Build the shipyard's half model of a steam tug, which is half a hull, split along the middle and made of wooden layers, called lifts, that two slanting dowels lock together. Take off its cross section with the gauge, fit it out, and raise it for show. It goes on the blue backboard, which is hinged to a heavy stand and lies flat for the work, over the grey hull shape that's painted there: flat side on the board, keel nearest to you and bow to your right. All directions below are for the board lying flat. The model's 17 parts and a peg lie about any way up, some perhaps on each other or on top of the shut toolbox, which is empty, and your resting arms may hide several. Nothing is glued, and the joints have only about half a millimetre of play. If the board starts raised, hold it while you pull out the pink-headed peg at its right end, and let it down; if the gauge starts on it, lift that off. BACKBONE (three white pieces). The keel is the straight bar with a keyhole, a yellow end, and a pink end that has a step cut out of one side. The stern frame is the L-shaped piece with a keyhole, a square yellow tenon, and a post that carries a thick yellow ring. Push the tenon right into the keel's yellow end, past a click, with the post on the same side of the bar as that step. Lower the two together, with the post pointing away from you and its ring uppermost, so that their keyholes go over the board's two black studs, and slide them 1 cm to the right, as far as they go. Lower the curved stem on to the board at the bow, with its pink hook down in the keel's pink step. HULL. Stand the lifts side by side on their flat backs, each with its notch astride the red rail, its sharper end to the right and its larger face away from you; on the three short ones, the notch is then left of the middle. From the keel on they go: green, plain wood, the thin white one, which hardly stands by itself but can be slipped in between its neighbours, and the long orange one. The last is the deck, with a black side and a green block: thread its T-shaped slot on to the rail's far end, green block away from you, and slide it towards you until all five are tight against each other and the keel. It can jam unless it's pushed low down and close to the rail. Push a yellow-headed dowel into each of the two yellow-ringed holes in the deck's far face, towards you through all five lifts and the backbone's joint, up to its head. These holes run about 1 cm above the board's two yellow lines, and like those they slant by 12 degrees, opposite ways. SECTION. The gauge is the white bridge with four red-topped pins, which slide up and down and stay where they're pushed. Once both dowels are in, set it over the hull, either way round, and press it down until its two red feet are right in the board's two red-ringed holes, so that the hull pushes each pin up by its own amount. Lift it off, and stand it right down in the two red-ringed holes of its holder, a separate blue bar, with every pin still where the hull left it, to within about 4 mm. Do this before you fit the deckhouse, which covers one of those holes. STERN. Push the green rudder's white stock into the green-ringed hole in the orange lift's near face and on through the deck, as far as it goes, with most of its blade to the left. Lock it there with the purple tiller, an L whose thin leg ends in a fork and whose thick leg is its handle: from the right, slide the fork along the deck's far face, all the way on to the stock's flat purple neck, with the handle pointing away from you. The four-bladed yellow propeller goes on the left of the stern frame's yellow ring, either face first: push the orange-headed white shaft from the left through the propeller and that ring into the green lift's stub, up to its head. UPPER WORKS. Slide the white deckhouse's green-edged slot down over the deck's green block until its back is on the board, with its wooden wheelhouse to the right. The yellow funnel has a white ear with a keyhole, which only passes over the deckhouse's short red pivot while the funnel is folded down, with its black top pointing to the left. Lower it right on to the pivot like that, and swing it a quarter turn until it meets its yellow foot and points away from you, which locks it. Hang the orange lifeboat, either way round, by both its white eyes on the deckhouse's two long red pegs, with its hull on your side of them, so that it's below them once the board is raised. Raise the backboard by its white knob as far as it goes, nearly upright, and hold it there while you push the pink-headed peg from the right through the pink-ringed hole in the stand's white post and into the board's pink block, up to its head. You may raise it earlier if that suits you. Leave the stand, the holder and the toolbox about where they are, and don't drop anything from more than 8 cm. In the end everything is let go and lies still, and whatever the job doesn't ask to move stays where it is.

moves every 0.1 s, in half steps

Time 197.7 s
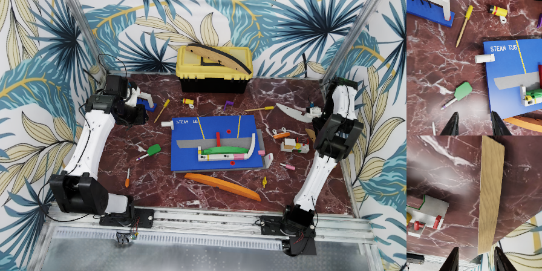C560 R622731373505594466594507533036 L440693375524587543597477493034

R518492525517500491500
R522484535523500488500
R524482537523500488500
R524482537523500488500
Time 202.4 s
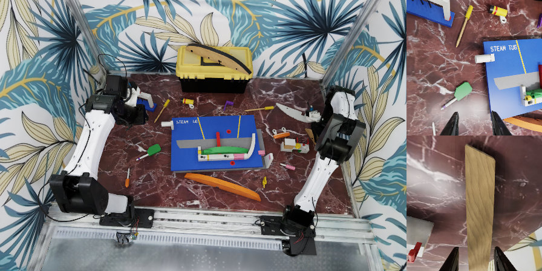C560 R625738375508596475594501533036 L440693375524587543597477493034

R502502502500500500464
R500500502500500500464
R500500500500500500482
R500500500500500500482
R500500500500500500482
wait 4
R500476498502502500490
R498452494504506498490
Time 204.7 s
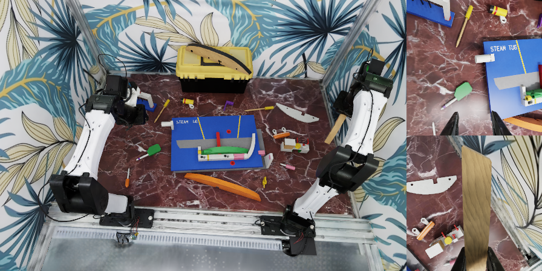C560 R622684377527591530581495442020 L440693375524587543597477493034

R376472626558522524490
R372488625550516527490
R367482613548514529490
R361476607548512529490
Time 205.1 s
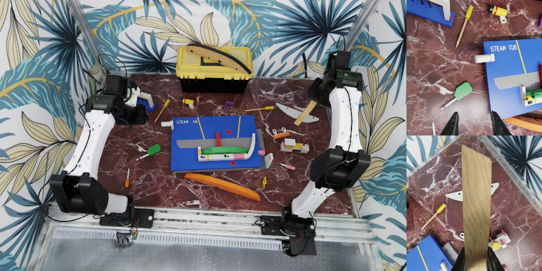C560 R599683392518587547579516440020 L440693375524587543597477493034

R354476596544508533490
R347472586544508535490
R342466574541506539490
R338464565539504542490
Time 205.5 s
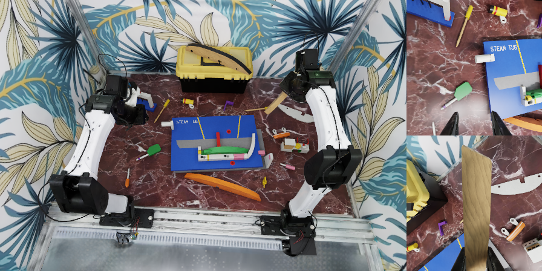C560 R574683401505581558576535445020 L440693375524587543597477493034

R337458553537504546490
R334460543535502548490
R331464527529502550490
R328464513526502554490
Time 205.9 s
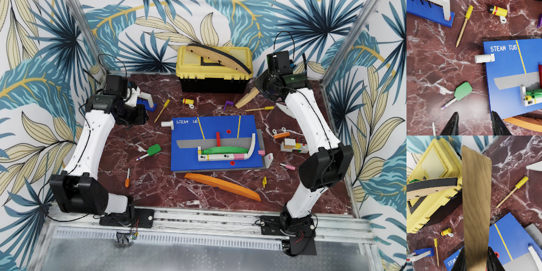C560 R547682404489576564569553450020 L440693375524587543597477493034

R333480495512506557490
R341498482500510560490
R372538466478520558490
R397578455459526553490
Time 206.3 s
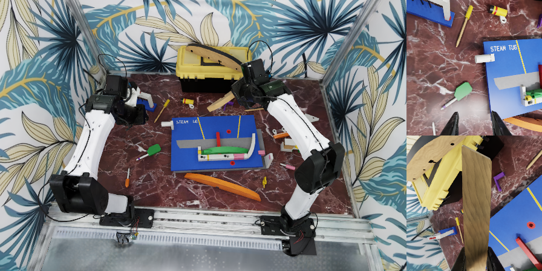C560 R525685397473575560554563445020 L440693375524587543597477493034

R438614446441536544490
R466638438428540535490
R487648427417544525490
R499648416413546520490
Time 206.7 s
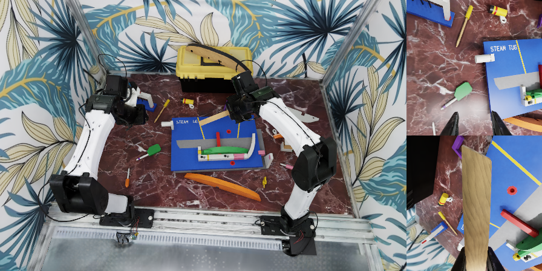C560 R521704386470588537534546418020 L440693375524587543597477493034

R506626413419546513490
R509606415426546509490
R509582427438540504490
R506566437448536503490
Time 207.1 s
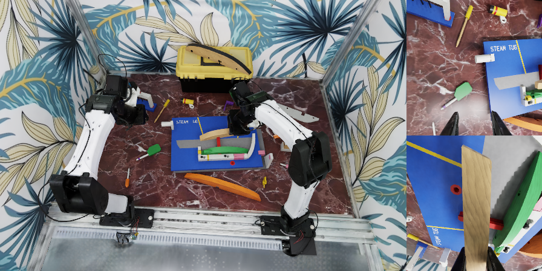C560 R523717374473595511515516402020 L440693375524587543597477493034

R503552454460526501490
R502542466468520500490
R499532480478514499490
R499528486484510501490
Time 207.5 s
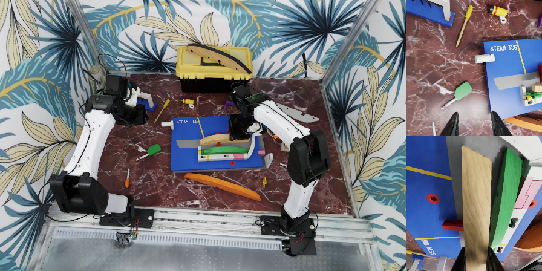C560 R524720370473596503507505400020 L440693375524587543597477493034

R497524490488506501490
R497524492490506501490
R496522494490504501490
R496522494492504501490
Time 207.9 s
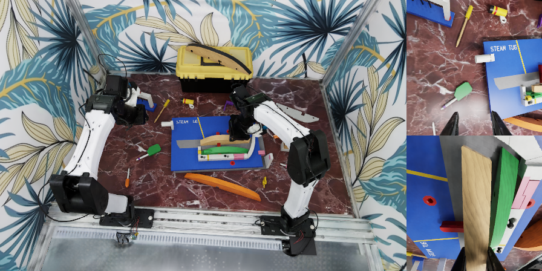C560 R524721369473596501506503400020 L440693375524587543597477493034

R498518496492504501490
R498514498
R498506502
hold
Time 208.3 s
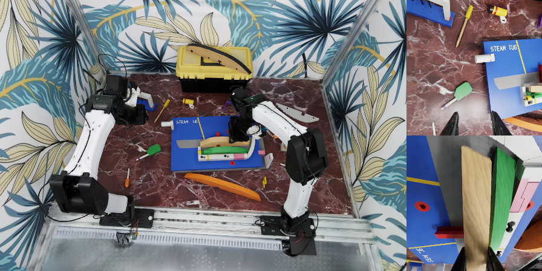C560 R524723368473596499504500400020 L440693375524587543597477493034

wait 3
R502504502
R506508502
R508510501
R506506500
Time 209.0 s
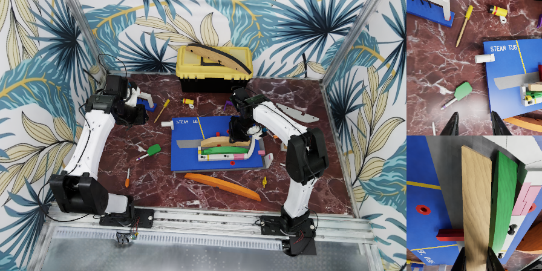C560 R524724369473596499503500400020 L440693375524587543597477493034

hold
hold
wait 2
R500506498
R500510498
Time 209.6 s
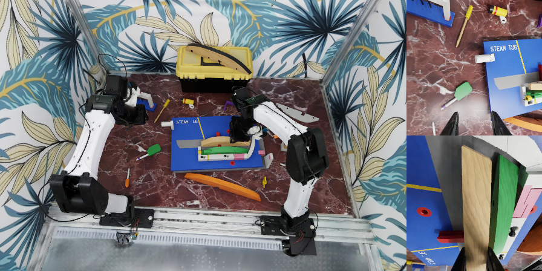C560 R525725369473596499503500400020 L440693375524587543597477493034

R500516498
R500518500
R498514502
R500514502
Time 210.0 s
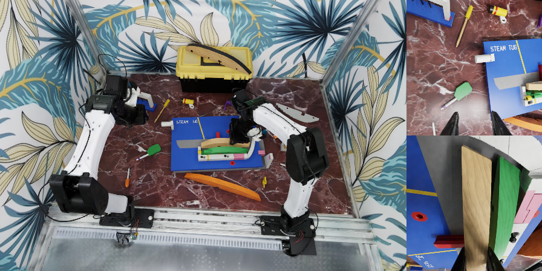C560 R525727369472596499503500400020 L440693375524587543597477493034

R502516502
R502516500
R502514502
R502512502
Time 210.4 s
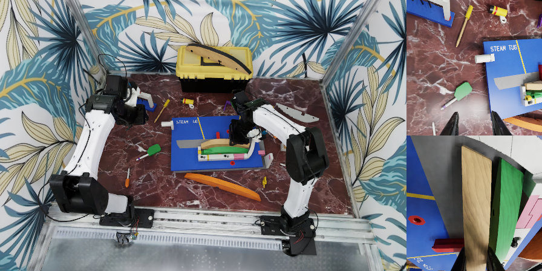C560 R525729368472596499503500400020 L440693375524587543597477493034

R502510502
R502508502
R502506502
R502506502
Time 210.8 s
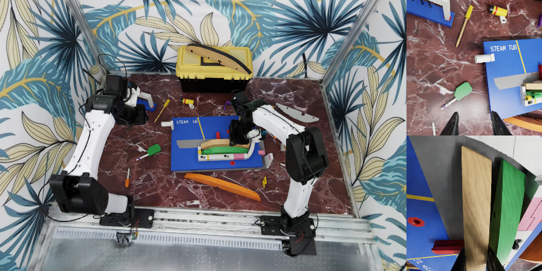C560 R525730369472596499503500400020 L440693375524587543597477493034

R502504502
R502504502
R502504502
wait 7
R500502500502500500514
R500504500502500500507
R502502500500500500505
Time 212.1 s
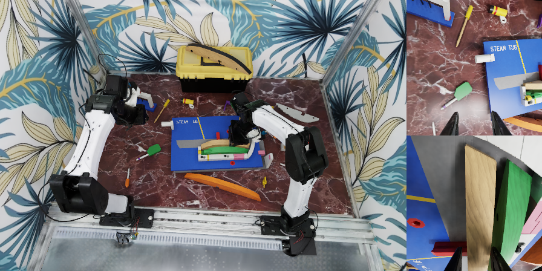C560 R525731369472596499504501400028 L440693375524587543597477493034

R502496498
R502492498
R500492498
R502492498
R502492498
R502492498
R506470498
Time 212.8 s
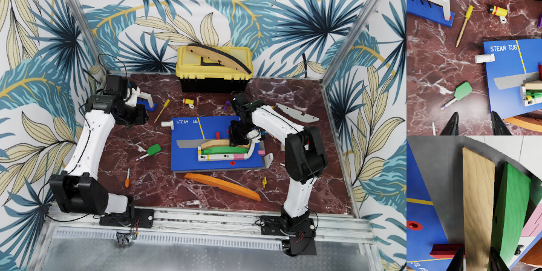C560 R525731368472596498504500400026 L440693375524587543597477493034

R512450499
R505440490502478500500
R499438478504454502500
R489456461504428502500
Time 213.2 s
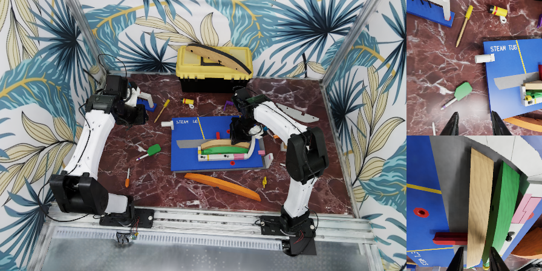C560 R526725368473596496514500401026 L440693375524587543597477493034

R483476447502412502500
R472488440500402502500
R468494442500396502500
R468502444498396502500
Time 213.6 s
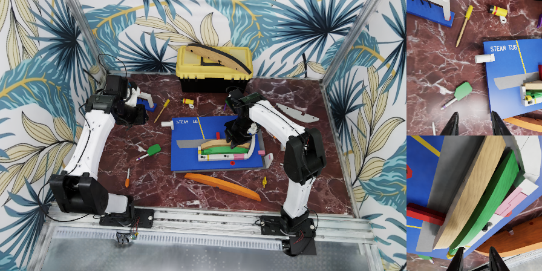C560 R522722360477596487556502417026 L440693375524587543597477493034

R472510446498396500500
R476512445496396498500
R477510447498396498500
R477508449498396498500
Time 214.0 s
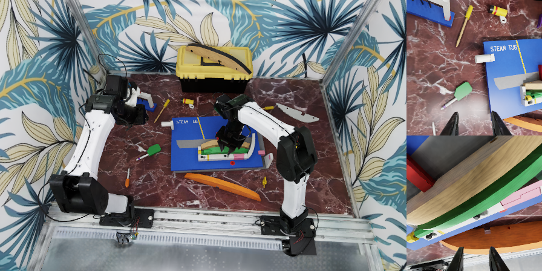C560 R517723352486596477589502454026 L440693375524587543597477493034

R481510449498396498500
R481510451498396498500
R483510453498396498500
R481510455498398498500
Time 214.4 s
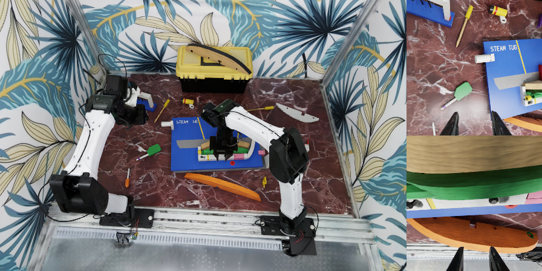C560 R513724344499596473600501502026 L440693375524587543597477493034

R481510455498398498500
R481510457498398498500
R481510457498398498500
R481508459500398498500
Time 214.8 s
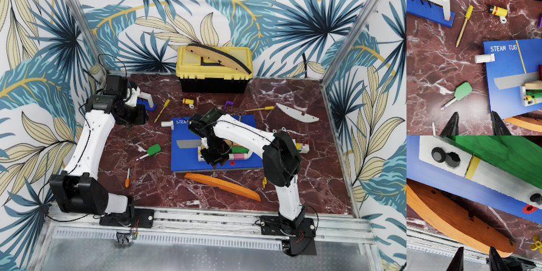C560 R510724337512597477587501550026 L440693375524587543597477493034

R479510459500398498500
R482510463498404496500
R484510467498412496500
R488512475498428494500
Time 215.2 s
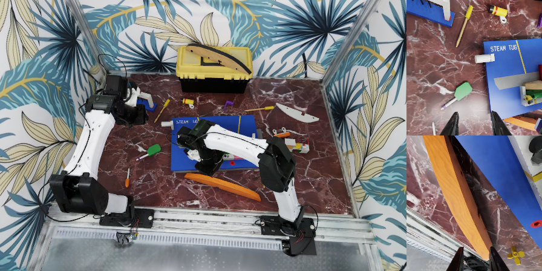C560 R507725331520597486556501583026 L440693375524587543597477493034

R491510481498438496500
R495510486498454496500
R497510488498466496500
R499512492498478496500
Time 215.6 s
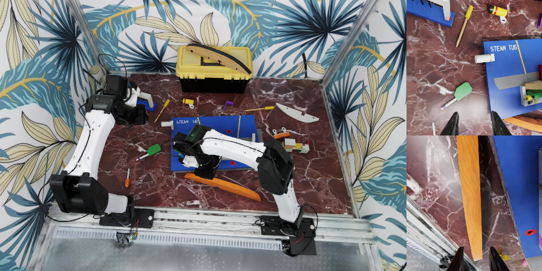C560 R506725329523597491537500593026 L440693375524587543597477493034

R499512492498486496500
R500512494496492496500
R500512494496494496500
R499512492496496496500
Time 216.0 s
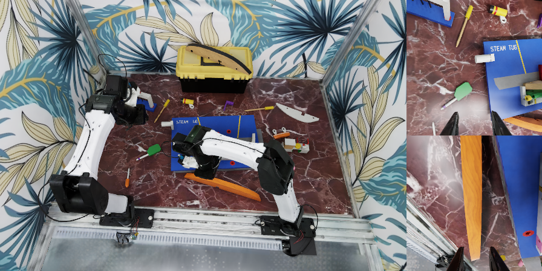C560 R506725329524597491534500594026 L440693375524587543597477493034

R499512492
R499510492
R500506494
R500502496
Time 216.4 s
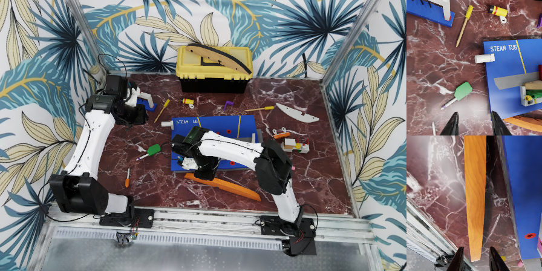C560 R506726329525596491532500595026 L440693375524587543597477493034

hold
hold
hold
R504510498500500500510
R508520497500500502510
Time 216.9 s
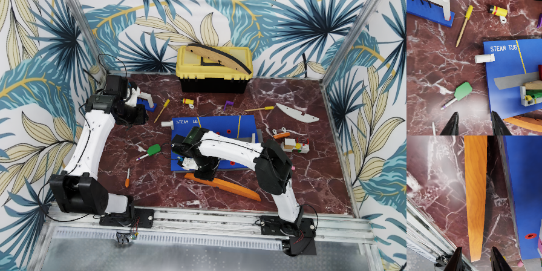C560 R506727329526596490532501595033 L440693375524587543597477493034

R512528497502500502506
R506528500504500506500
R498522506507500512500
R497518508507500514500
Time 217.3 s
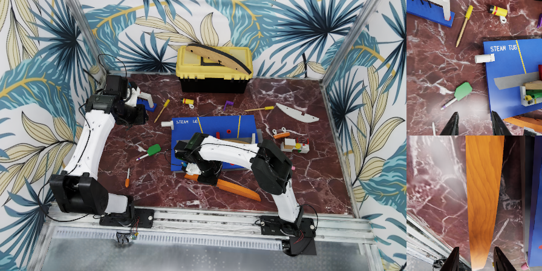C560 R510734326530595488532502595035 L440693375524587543597477493034

R495514508509500513500
R493508510509502515500
R491502513509502515500
R489494513507502514500
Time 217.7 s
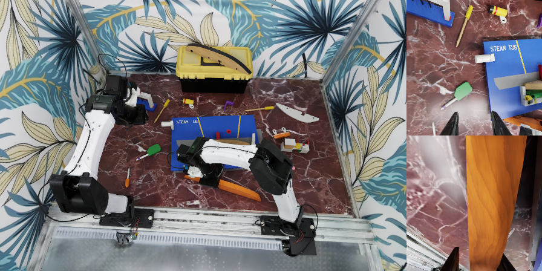C560 R511738326529595489531501595035 L440693375524587543597477493034

R489492513507502514500
R491496513507502512500
R495500510507502512500
R497500510507502510500
